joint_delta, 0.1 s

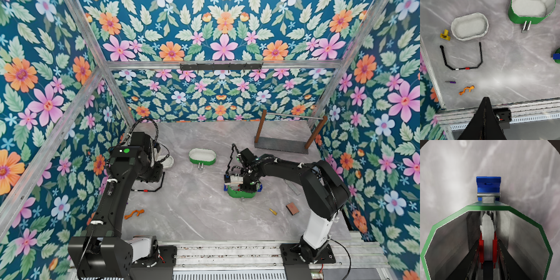R joints 34 105 64 -39 -11 -54, 277 -83 28, 2 24 -97, 100 -4 1, 28. L joints 0 73 73 -75 3 8, 251 293 206, 25 -4 -97, -17 -99 0, 0. Camera -114 71 888, 63 0 -78, -2 -100 -1

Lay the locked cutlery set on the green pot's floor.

R500478528449499500511 L532538495542529611511
